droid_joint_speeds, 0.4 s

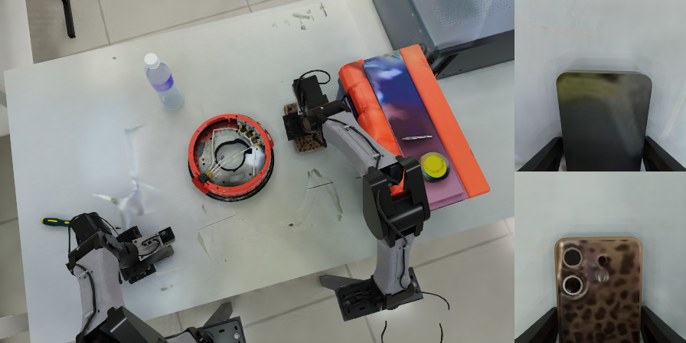R joints 8 125 91 -36 4 7, 487 -174 15, 34 -1 -94, -1 -100 1, 75. L joints 25 98 55 -50 10 102, 250 320 14, 2 -16 -99, -98 -21 1, 74. Camera 153 49 949, 24 -7 -97, -26 -97 0

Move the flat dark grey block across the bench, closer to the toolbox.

[0.01, 0.01, 0.01, 0.00, 0.00, 0.01, 0.00, 0.00, 0.00, 0.00, 0.00, 0.00, 0.00, 0.74]
